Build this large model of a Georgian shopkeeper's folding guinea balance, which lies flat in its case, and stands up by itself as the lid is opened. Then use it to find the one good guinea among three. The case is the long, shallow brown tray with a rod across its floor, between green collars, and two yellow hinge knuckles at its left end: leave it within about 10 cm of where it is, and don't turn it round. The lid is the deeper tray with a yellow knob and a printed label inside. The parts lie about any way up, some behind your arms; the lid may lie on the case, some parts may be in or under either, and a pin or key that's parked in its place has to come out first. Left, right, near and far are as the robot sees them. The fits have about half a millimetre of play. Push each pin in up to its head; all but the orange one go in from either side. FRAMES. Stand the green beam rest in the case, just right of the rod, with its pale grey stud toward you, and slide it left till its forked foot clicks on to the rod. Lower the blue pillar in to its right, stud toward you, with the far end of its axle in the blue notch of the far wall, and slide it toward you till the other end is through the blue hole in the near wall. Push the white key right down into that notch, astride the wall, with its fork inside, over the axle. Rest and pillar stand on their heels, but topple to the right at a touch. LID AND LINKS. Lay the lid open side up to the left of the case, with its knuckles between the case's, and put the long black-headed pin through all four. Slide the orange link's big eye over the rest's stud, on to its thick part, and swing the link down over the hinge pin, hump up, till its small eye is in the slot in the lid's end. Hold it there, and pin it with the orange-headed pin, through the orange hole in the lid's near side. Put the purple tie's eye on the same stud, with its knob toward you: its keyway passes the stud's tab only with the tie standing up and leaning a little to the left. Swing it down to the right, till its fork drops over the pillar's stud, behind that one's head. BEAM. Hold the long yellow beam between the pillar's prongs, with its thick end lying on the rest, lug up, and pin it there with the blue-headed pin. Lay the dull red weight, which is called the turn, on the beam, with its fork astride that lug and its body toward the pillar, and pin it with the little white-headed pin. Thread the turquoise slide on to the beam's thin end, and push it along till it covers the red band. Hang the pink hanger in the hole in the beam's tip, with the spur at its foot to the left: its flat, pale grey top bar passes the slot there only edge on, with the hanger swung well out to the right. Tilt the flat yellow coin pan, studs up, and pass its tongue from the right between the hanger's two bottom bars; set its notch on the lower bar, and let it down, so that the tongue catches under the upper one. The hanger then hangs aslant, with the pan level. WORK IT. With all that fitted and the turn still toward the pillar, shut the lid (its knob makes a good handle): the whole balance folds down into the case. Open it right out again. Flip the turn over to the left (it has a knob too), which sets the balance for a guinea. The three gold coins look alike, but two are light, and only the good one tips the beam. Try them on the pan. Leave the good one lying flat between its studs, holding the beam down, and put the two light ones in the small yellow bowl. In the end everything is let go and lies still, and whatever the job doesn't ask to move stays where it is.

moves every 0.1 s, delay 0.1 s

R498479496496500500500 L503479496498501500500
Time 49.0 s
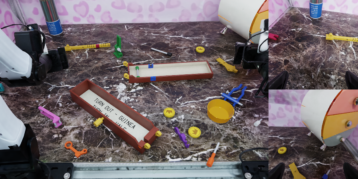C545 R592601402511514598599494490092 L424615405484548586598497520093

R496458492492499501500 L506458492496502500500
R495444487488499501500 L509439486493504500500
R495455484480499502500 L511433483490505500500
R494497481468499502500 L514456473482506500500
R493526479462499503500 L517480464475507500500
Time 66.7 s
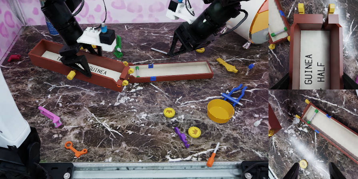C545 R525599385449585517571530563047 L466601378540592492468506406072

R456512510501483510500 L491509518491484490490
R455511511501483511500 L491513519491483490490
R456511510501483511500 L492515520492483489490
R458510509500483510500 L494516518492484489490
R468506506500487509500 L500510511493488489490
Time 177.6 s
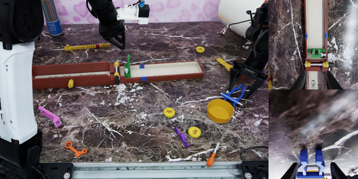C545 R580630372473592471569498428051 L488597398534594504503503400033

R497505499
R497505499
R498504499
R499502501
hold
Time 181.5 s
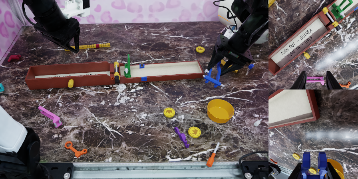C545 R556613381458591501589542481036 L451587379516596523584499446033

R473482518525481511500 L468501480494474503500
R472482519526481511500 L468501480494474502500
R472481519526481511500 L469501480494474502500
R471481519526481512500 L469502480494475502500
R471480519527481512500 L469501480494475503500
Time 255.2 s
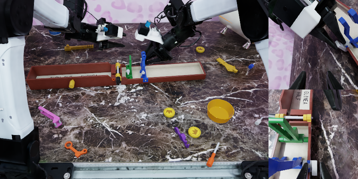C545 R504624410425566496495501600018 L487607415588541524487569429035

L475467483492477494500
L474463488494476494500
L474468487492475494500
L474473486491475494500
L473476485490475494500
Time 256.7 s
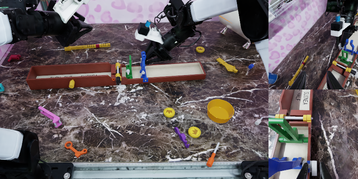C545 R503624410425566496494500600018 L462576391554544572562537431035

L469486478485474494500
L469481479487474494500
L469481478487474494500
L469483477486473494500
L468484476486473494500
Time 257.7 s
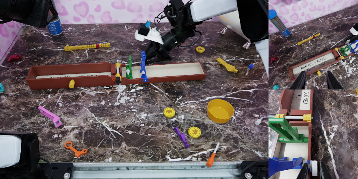C545 R503624410425566495494501600018 L445558375518561577595510470035

L468486473486474495500
L469487472486474495500
R504496500 L476496479489480497500
R508492501 L485504485492487499500
R512489501 L490508490494492500500
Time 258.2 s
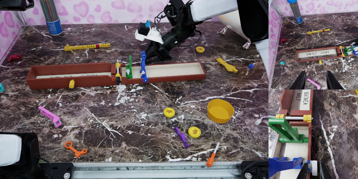C545 R504623410425566496495500600018 L437551368504569572600501493035

R515487500 L493504494497495501500
R517478500 L494501497499497501500
R518469498 L494498499501498502500
R518460498 L495498500
R516453499 L497497500
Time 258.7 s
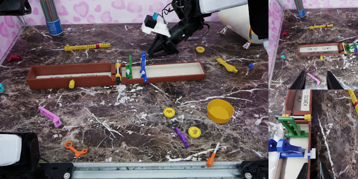C545 R510615411425566497496500600018 L436553367501572570600501497035

R513458498 L498498500
R509463490500497498506
R506468483499495496506
R496481472500493493506
R489491465503491490500
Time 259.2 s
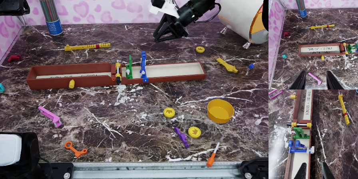C545 R513599410425566497493497600024 L435553367500571570600502498035

R481504458504489487500
R479515456504488485500
R481522460505490484500
R491521476504494487500
R492518478505495488500
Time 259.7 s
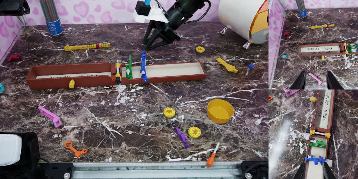C545 R503600392434575489477495597026 L435553367500571570600502497035

R489516477506494488500
R485517471507492487500
R486513477506493489500
R486514477507494489500
R488515477507494488500
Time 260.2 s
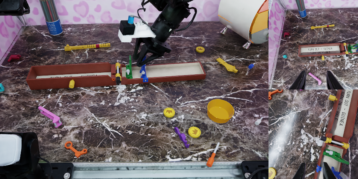C545 R496603381444581486466492594026 L435552367500571570600502497035

R486517472508493487500
R488513478506495489500
R488514477506495488500
R488515478506496488500
R485518473507494486500
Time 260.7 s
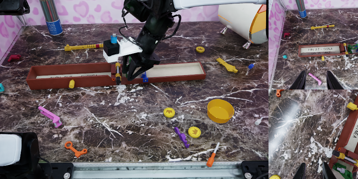C545 R490607370454588487455489589026 L435552367500571570600502497035

R488516479506496488500
R487517479506496488500
R487520480506496486500
R483523475507495485500
R487523480505496486500
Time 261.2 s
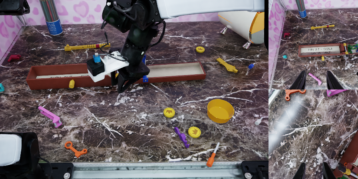C545 R482608358463592490444487582026 L435552367500571570600502497035

R489525477505496485500
R489525479505496484500
R485525475507495484500
R490524479505496486500
R492525476506495485500
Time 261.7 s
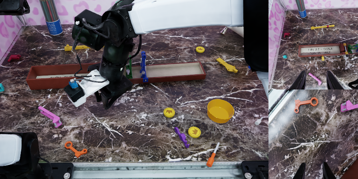C545 R473612346473596491434489574026 L435552367500571570600502497035

R491524477507495484500
R487524476508495484500
R492524479506496485500
R498524480505496484500
R501522487505497485500
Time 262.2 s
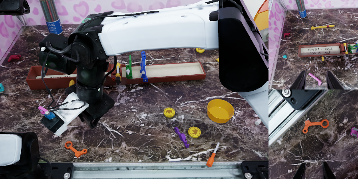C545 R466615334483598494426491567026 L435552367500571570600502497035

R500521489506498486500
R502522490506498487500
R504522489505498487500
R505521492504499488500
R505520495504499489500
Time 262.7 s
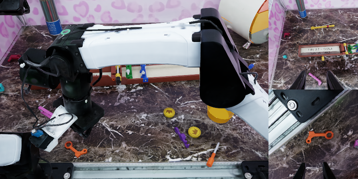C545 R462617330489599497423494563026 L435552367500571570600502497035

R506520497504499489500
R505519496504499490500
R505520494504499490500
R507520496504499490500
R508519498504500491500
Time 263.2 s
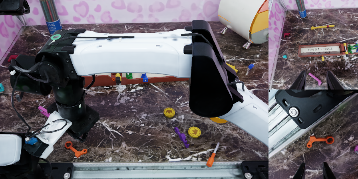C545 R461618327492600498421495562026 L435552367500571570600502497035

R508519501504501492500
R508518503503501492500
R508518503503501492500
R507518502503501492500
R507516501503501493500
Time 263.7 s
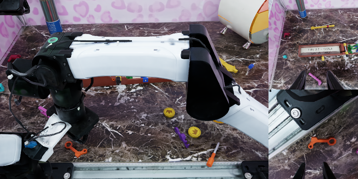C545 R462620327496600499421498562026 L435552367500571570600502497035

R504511501502500496500
R501503501
hold
hold
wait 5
L500500501
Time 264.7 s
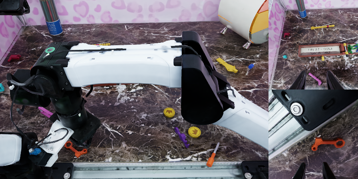C545 R463623327501600501421500562026 L435552367500571570600502497035

R499493500 L500500501
R498488499 L500500500
R502491498500500497500
R508498496499500493500
R519515494498500487500
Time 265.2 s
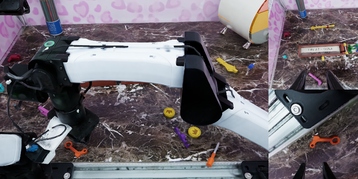C545 R462619328500600502421499561026 L435552367500571570600502497035

R527526493498500483500
R535511495498500486500
R539494496499500490500
R528484497499500496500
R516460499501500506505
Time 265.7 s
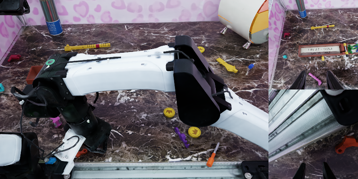C545 R477627326521598499423517561026 L435552367500571570600502497035

R514453500501500509505
R512460503501500508507
R501468507501500508505
R485488509500500507505
R480501508500500504500
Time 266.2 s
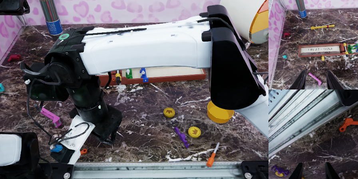C545 R478614326510599500422508562035 L435552367500571570600502497035

R476508508
R486512504
R494514503499499496500
R498509502499499496500
R495506503499499498500
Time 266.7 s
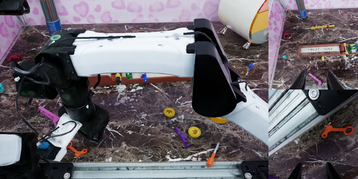C545 R469617328505600501422503562037 L435552367500571570600502497035

R496506503499499497500
R498507503499499497500
R500508503499499496500
R502508503499499496500
R500507503499499496500
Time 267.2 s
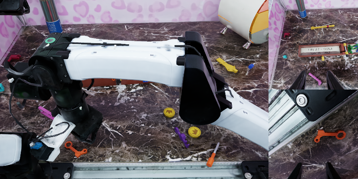C545 R465619329503600502422502562037 L435552367500571570600502497035

R503506502499499496500
R506505501499498495500
R508505501499499496500
R507504501499500496500
R507504501499500496500
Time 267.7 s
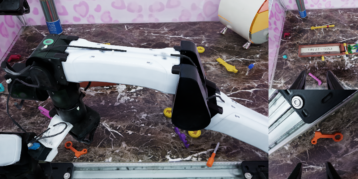C545 R465620329505600501421503561037 L435552367500571570600502497035

R504500502
R507502501499500496500
R508503501499500496500
R507503501499500496500
R507503500499500496500
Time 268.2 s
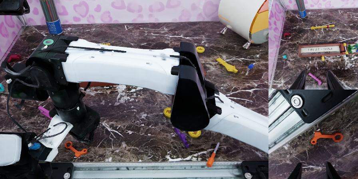C545 R464620329504600502421502561037 L435552367500571570600502497035

R507502499499501496500
R507501499499501497500
R507500499499501497500
R506500499499501497500
R506499498
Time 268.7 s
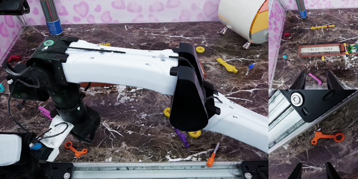C545 R464620330505600501420503561037 L435552367500571570600502497035

R506499499
R517490496499508497500
R529480494499515497500
R526474494499515500500
R504460496502517512500
R488459497503519519500
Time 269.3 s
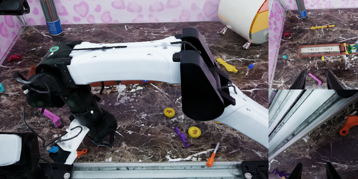C545 R479619328521598498432516571037 L435552367500571570600502497035

R485469497503522519500
R480476498504524520500
R474480500504525521500
R471481500505525522500
R467481500505525523500
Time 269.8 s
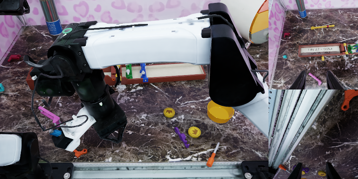C545 R485613327519598497455511589037 L435552367500571570600502497035

R466482499505525523500
R463483500505525523500
R462484501505525523500
R460486502505526522500
R459487502505526522500
